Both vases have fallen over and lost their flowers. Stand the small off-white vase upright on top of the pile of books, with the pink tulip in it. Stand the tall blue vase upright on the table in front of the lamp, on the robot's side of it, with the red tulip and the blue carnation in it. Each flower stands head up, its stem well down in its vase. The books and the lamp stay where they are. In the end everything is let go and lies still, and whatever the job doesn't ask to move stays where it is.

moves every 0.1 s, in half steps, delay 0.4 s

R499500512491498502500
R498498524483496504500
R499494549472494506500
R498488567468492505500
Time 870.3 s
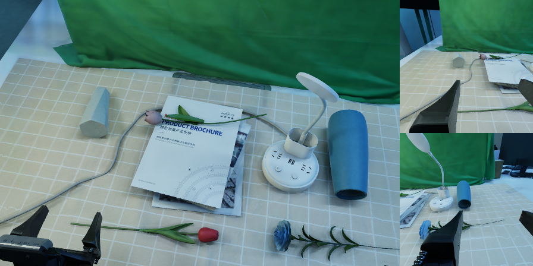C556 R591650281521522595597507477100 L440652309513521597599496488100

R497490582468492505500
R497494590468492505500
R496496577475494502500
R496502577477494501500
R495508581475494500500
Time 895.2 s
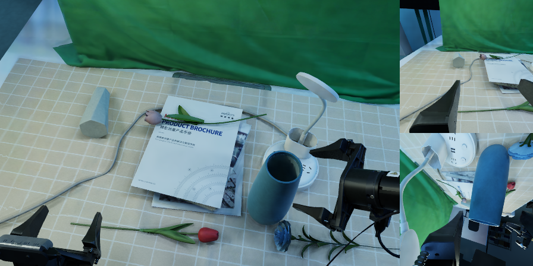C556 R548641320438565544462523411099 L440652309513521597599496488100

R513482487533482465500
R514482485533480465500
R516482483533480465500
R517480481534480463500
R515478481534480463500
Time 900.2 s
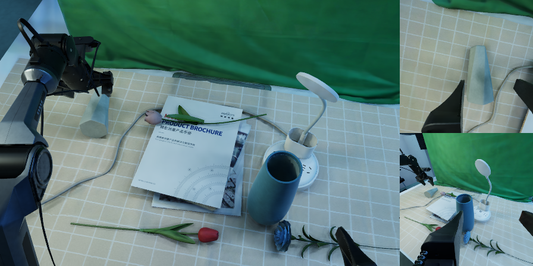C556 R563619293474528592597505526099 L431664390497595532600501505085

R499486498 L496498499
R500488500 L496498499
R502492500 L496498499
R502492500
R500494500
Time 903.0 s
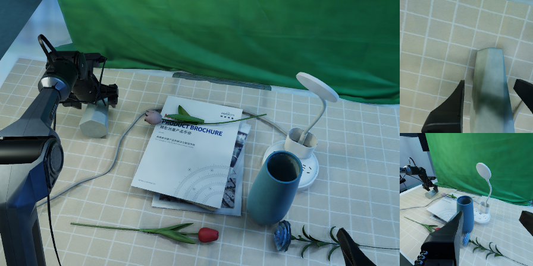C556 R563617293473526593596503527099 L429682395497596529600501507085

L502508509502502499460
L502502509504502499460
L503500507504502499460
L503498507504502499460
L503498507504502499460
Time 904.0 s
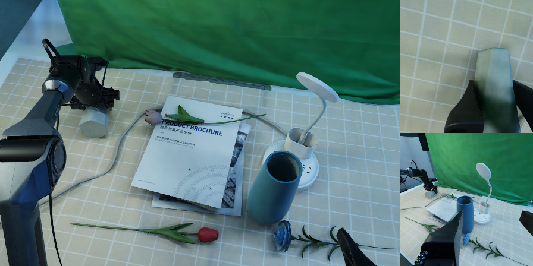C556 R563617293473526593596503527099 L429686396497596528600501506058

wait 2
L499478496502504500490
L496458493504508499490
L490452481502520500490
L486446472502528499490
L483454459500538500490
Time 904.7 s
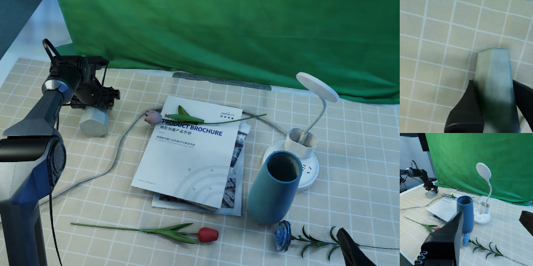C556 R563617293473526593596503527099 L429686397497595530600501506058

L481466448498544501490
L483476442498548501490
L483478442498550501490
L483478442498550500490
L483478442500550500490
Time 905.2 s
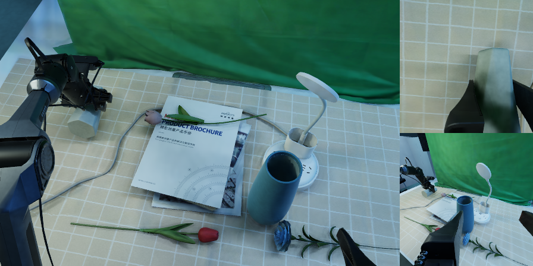C556 R563617293473526593596503527099 L427682393501595530600502492058

L484482439500550500490
L485486435498550500490
L487488435498552500490
L487490433498552500490
L488490431500552498490
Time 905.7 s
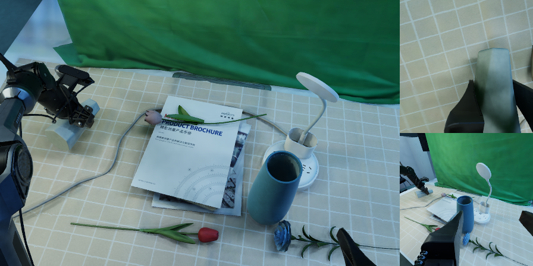C556 R563617293473526593596503527099 L421680380510596526590502456058

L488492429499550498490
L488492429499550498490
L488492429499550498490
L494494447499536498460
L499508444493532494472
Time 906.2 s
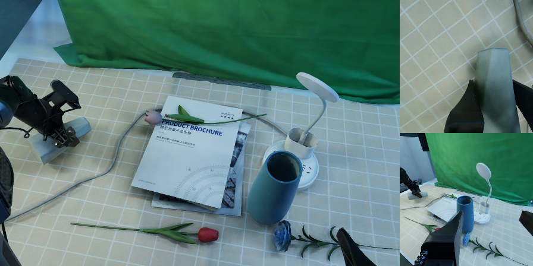C556 R563617293473526593596503527099 L415681368517596521569503427058

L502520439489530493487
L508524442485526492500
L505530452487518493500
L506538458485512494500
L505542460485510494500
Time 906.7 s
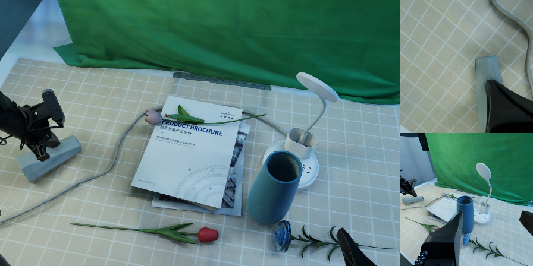C556 R563617293473526593596503527099 L411677360521595521546510412000

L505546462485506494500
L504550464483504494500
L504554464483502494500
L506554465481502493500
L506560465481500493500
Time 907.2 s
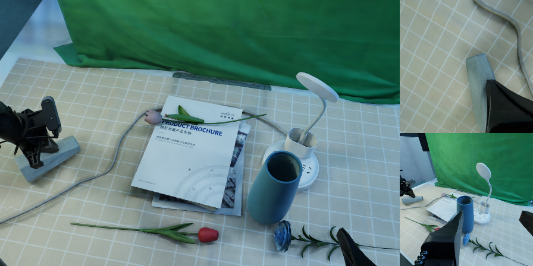C556 R563617293473526593596503527099 L411677357523595520536511408000

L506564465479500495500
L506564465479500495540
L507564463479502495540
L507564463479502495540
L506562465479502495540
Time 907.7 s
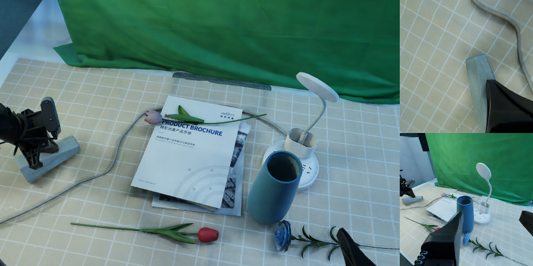C556 R563617293473526593596503527099 L411677357524595521535512407000

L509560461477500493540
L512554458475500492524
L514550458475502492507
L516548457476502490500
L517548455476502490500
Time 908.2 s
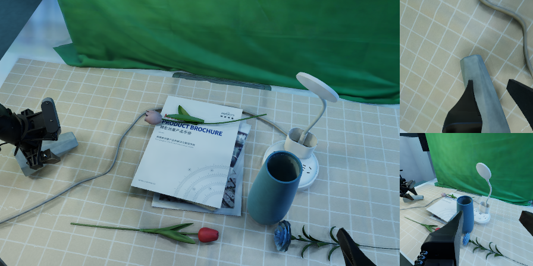C556 R563617293473526593596503527099 L410679359523595523535514408060

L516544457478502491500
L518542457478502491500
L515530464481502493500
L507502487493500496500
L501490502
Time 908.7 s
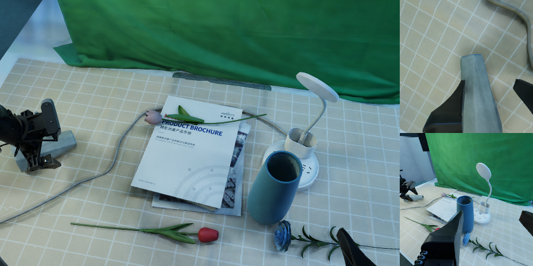C556 R563617293473526593596503527099 L409680359522595524536515408084

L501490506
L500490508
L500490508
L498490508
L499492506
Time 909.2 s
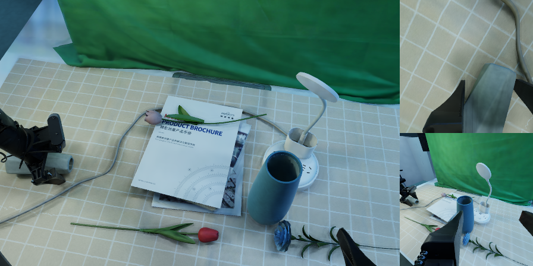C556 R563617293473526593596503527099 L412688351526596510535501406084

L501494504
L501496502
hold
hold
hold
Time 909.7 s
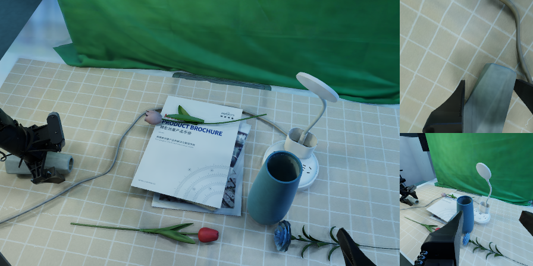C556 R563617293473526593596503527099 L412687352526596511535502406084

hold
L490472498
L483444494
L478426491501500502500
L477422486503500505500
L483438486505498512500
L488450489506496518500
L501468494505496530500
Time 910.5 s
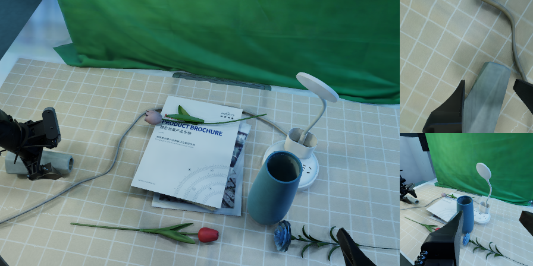C556 R563617293473526593596503527099 L411681353527595513536503407084

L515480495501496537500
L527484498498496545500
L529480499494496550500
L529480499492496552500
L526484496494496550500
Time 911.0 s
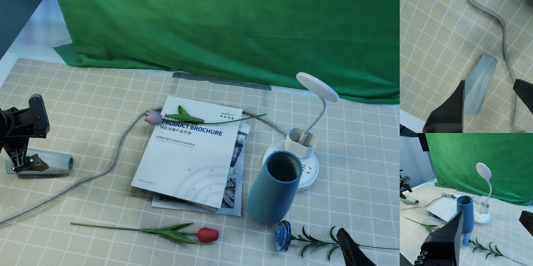C556 R563617293473526593596503527099 L409668351516597518537511408084

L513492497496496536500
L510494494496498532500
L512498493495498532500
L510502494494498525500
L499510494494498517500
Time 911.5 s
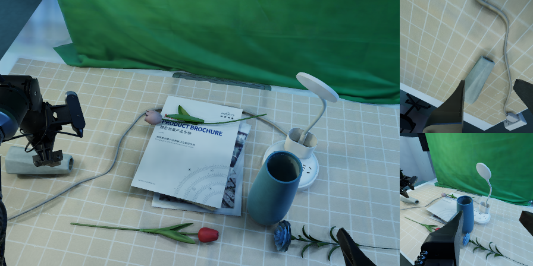C556 R563617293473526593596503527099 L416663352485598515533520408084

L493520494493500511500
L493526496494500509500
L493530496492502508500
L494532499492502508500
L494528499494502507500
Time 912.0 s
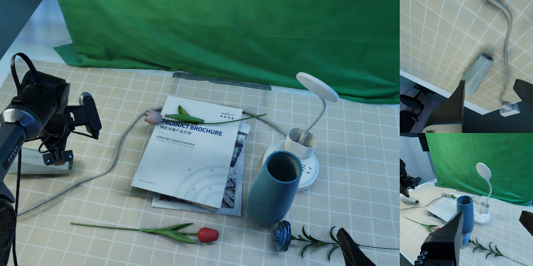C556 R563617293473526593596503527099 L419661351470594514532524408084

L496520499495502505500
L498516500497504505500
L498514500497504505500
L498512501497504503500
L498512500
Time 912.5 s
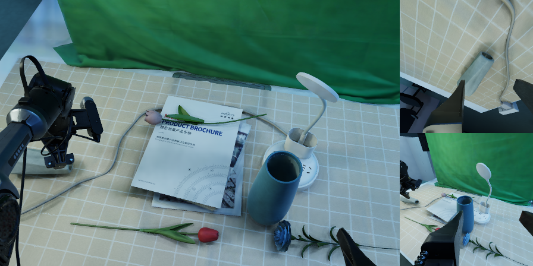C556 R563617293473526593596503527099 L418664350467594510533522408084

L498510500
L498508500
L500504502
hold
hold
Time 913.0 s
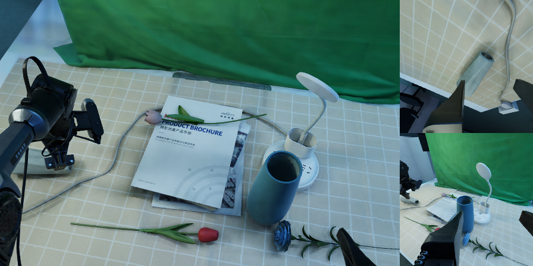C556 R563617293473526593596503527099 L418665350466594509532521408084

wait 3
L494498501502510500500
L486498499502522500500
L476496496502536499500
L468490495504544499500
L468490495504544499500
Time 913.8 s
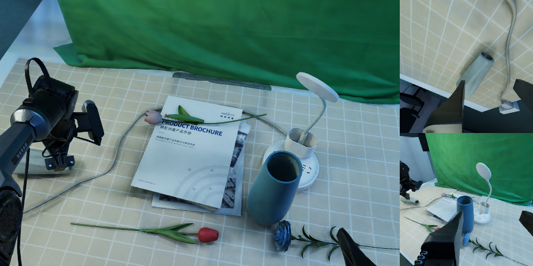C556 R563617293473526593596503527099 L418666350466594509531520407084

L474494496505542497500
L478510499503532497500
L481522504501522496500
L482544508499510498500
L483556512
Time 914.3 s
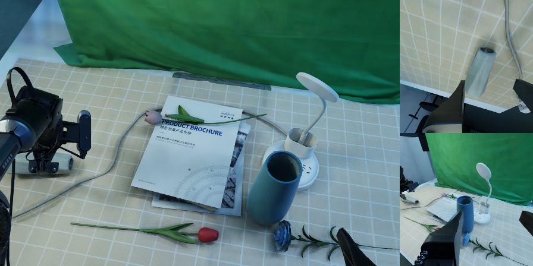C556 R563617293473526593596503527099 L413666350469593518505521402084

L486552509
L486546507
L484538508500498498500
L486536507
L486530505
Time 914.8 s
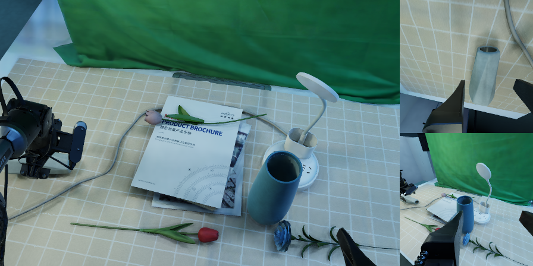C556 R563617293473526593596503527099 L410674351474594521492520402084

L489522504
L489518502
L489516502
L490516500
L489516502
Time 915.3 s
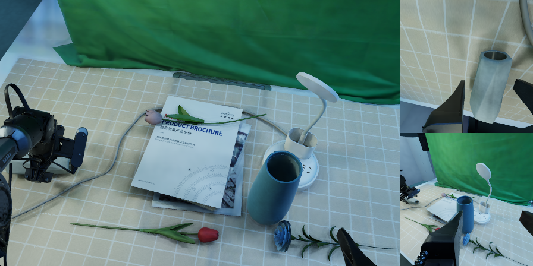C556 R563617293473526593596503527099 L408681353475594521492520402084

L489518502
L492514500
L494508499500496500460
L495502497500496500460
L495500497500496500460
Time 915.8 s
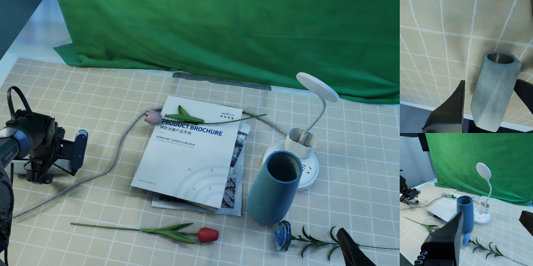C556 R563617293473526593596503527099 L407685353475594521491520402084

L495500497500496500460
L495500497500496500460
L495500497500496500460
L495500497
L497500497
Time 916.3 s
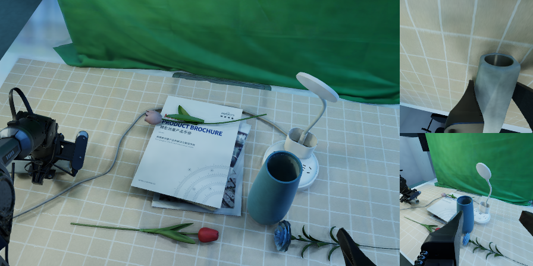C556 R563617293473526593596503527099 L407686354475594521491520402058

hold
hold
hold
L508478502504498499490
L516458504511496498490
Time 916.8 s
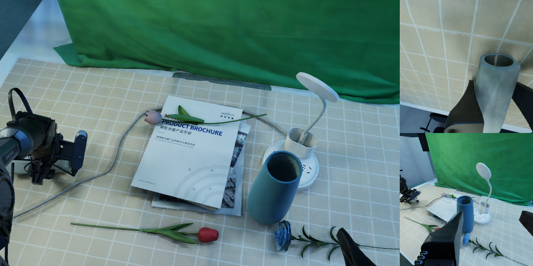C556 R563617293473526593596503527099 L406686353474594521493520402058

L540446512521492491490
L565438522532488485490
L557452522526490486490
L566460526529488482490
L577462531532488477490
L569464529530490478490
L575460530533488475490
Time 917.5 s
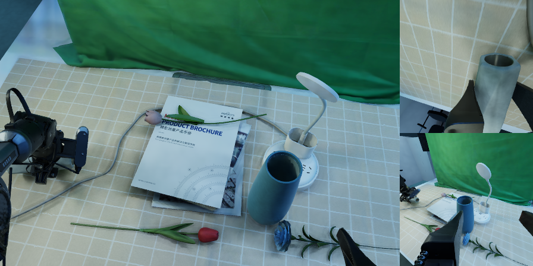C556 R563617293473526593596503527099 L411681353476593526499527404058

L581454530533486473490
L572458527530490476490
L575452530531490472490
L581448530532488469490
L570452527529490474490
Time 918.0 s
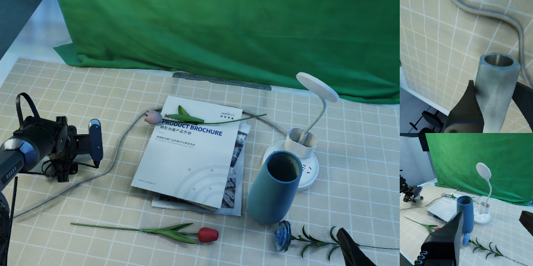C556 R563617293473526593596503527099 L422678355485591538513540409058

L574446528530490470490
L579442529533488467490
L568446526527492472490
L572440525528490468490
L578434525531490464490
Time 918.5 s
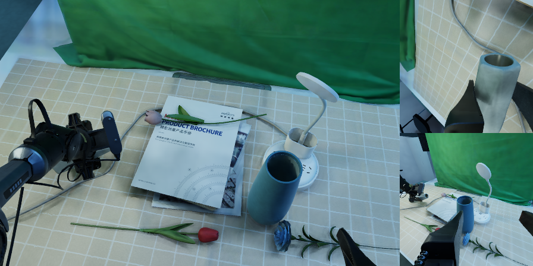C556 R563617293473526593596503527099 L434674357494587549526548416058

L567442522528492470490
L571436523529492464490
L576430524530494460490
L563438521526496467490
L567432522527494463490
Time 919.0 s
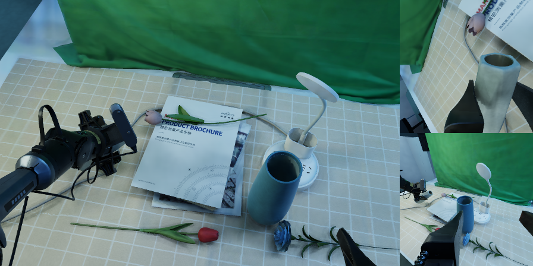C556 R563617293473526593596503527099 L448668359506580560543552426058

L573428521528494459490
L584422520530494450490
L588420521531494446490
L586420520532494444490
L584420520530496443490
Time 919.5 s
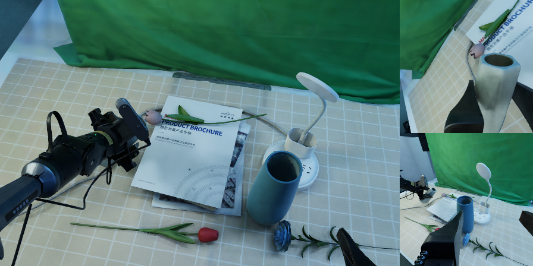C556 R563617293473526593596503527099 L459663361517571568557549434058

L584422520528500443490
L584426518526504442490
L583430516524504442490
L581430513524506442490
L575430512524506444490
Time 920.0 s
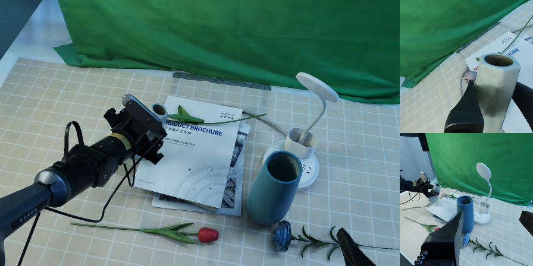C556 R563617293473526593596503527099 L473655362532553578575536444058

L568432510521506447490
L550440508518506459490
L542448506517504465490
L538454505516504469490
L532464504514504477490
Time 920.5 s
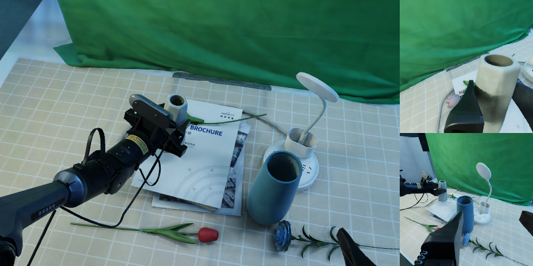C556 R563617293473526593596503527099 L487650364548533581583514446058

L522470503512502482490
L514474503511502486490
L512474503511502488490
L509474504511500488490
L509474504513500489490
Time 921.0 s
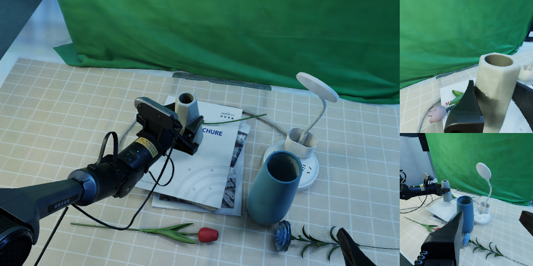C556 R563617293473526593596503527099 L493649365554523581583502445058

L509470506513500491490
L509464506513500491490
L509458506513500491490
L509458506514500491490
L509458506514500491490
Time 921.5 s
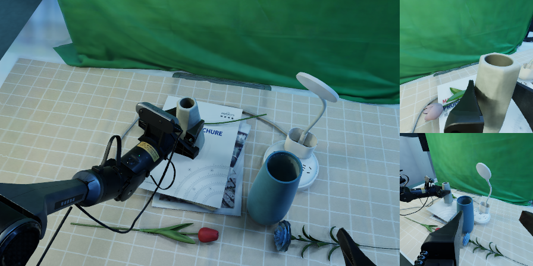C556 R563617293473526593596503527099 L494653365554523581583500444058

L509458506513500491490
L507464506512500493490
L507470504510500494490
L505476503507500496490
L503484503
L501490502
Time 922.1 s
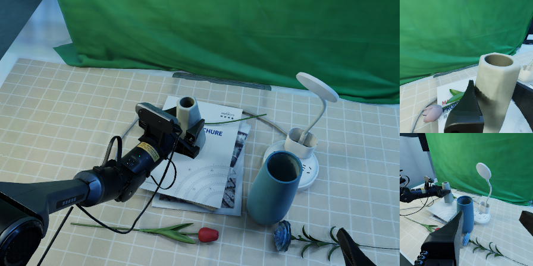C556 R563617293473526593596503527099 L494652365554521581583499444058

L500494500
hold
hold
hold
hold
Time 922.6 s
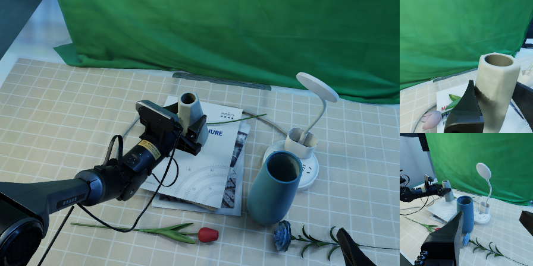C556 R563617293473526593596503527099 L495649365555517582583499444058

hold
L499518498499500506490
L499532498497500512490
L499530498498500510490
L499540498496500507490
L499546498495500505490
L497546495495500505490
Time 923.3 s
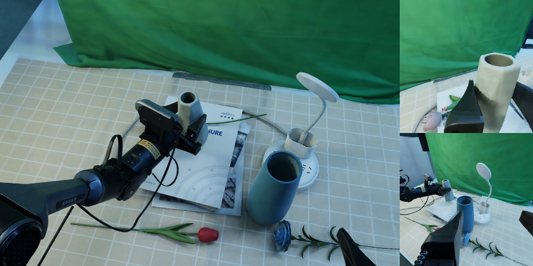C556 R563617293473526593596503527099 L495648365555516582583501444058

L497540495
L497536495
L497534497
L497534497
L497534495
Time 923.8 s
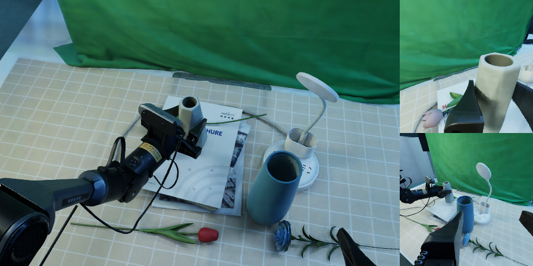C556 R563617293473526593596503527099 L495653365554518582583503444058

L497534497
L497528497498500501530
L497524497498500501530
L495520495496500501525
L493532494493500504506
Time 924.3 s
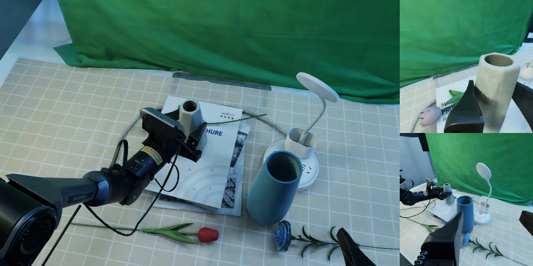C556 R563617293473526593596503527099 L495655365555518582583503444058

L493536494490500506500
L493536494490500506500
L493536494490500506500
L495532495490500506500
L497524497493500504500
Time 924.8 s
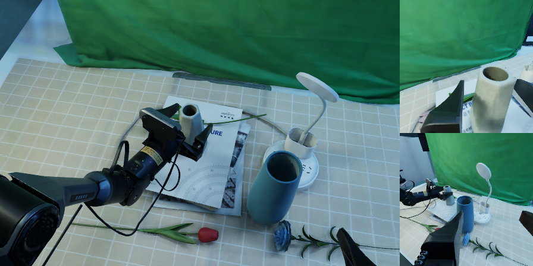C556 R563617293473526593596503527099 L496654366555514582583503444087

L499514498
L500508498
hold
hold
hold
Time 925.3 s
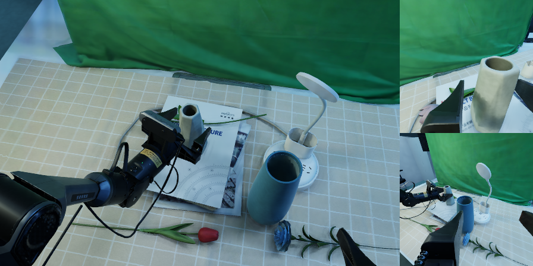C556 R563617293473526593596503527099 L495658365554518582583503444087

hold
L485492476
L468482453
L470480460
L469470458504498499500
L465468448
L470474444500502508500
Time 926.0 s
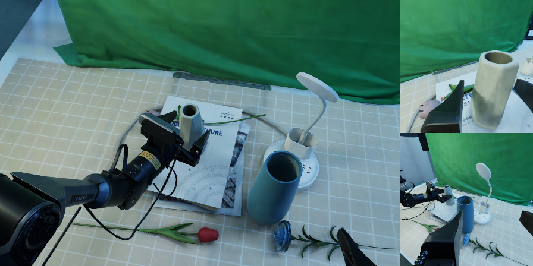C556 R563617293473526593596503527099 L493659363554520581583503444087

L480484446498504518500
L493498453493508531500
L503510451489512538500
L505516452485514544500
L507516454485516544500
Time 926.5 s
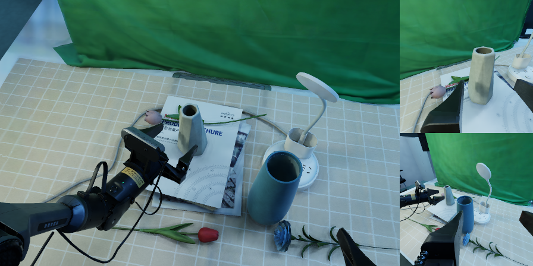C556 R563617293473526593596503527099 L487656353554522581583504444087

L503510460486516542500
L503506462486516540500
L503504462487518538500
L501504461485520538500
L499504461485520538500
